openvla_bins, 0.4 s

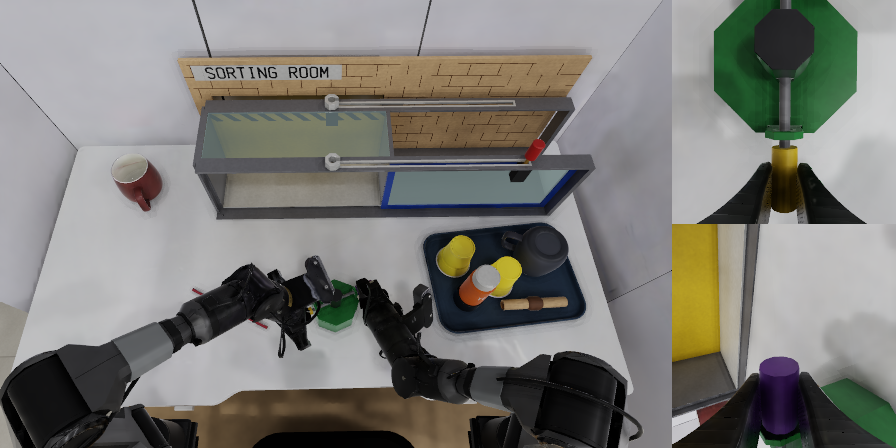R 56 126 830, -33 -50 80, 19 80 57, 18. L -64 167 799, 23 33 91, 42 82 -40, 13. Camera 868, 1 -45 -89

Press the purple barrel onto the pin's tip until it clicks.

126 129 127 128 128 129 14 132 126 129 128 128 128 0
